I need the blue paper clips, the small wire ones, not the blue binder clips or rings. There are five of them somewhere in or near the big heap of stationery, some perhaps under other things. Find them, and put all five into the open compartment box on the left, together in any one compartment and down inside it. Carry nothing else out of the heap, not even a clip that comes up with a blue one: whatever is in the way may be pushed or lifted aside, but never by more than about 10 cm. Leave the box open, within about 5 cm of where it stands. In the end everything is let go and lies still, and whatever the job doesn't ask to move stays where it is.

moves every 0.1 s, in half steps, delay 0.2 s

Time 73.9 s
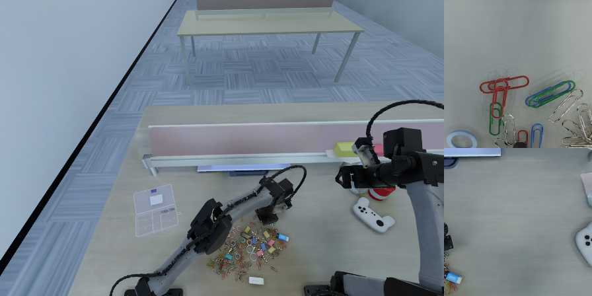C547 R602634341499587548600501500093 L540708337500600500531500405000

L496512498
L496510500
L496510500
L496510500
L496510500
L496510500
L496510500
L496510500
L496508498
L496508498
L496508498
L496508498
L488506503
L480504506
L472504509
L465504509
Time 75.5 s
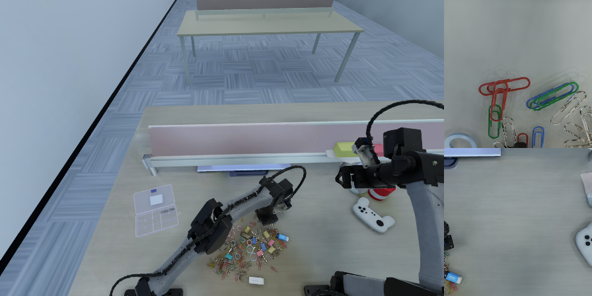C547 R602634341499587548600501500093 L540708337500600499531499405000

L458504510
L456504511
L466504507
L476504505
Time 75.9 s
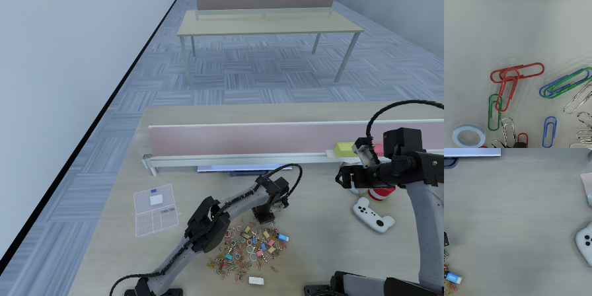C547 R602634341499587548600501500093 L537708338501600498531498405000

L484504502
L485504500
L494504499
L503504497
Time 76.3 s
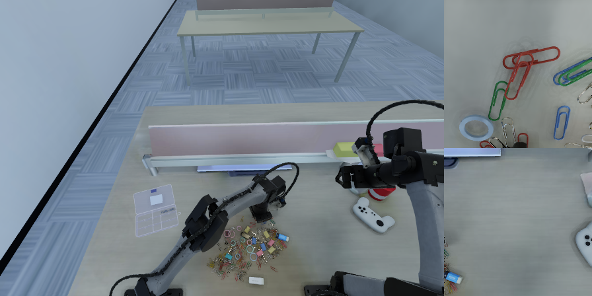C547 R602634341499587548600501500093 L535708339501600498531498405000

L506476501505500498500
L511450505510500493500
L514426504512500488500
L516400507516500483500
L528398495515500481500
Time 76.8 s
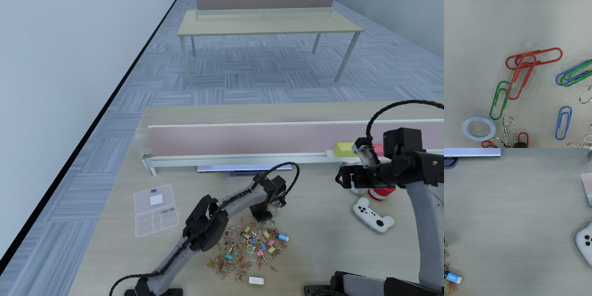C547 R602634341499587548600501500093 L535708339500600498531498405000

L542406484514500482500
L549422474511500485500
L550440461508500488500
L533482465502500496500
